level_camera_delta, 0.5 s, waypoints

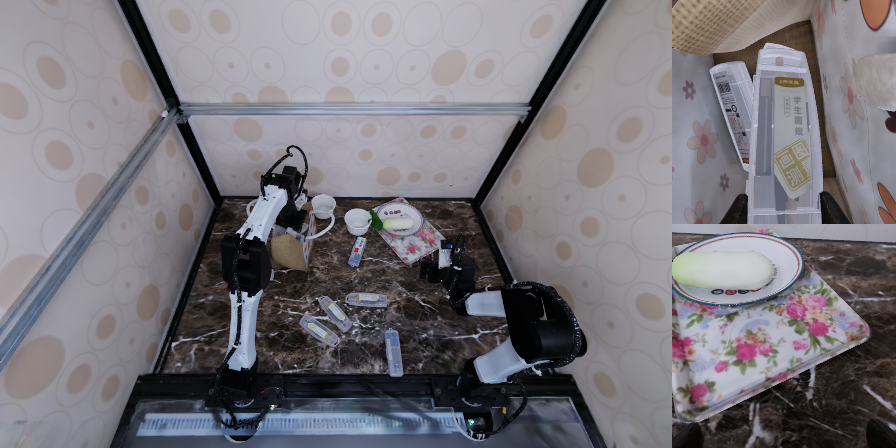R 353 821 520, -5 50 87, 100 -1 7, 95. L -136 753 605, 5 98 17, 94 1 -34, 38. Camera 892, 1 77 64, 100 -1 0

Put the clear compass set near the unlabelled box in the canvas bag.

R500500500 L502517502497502500486
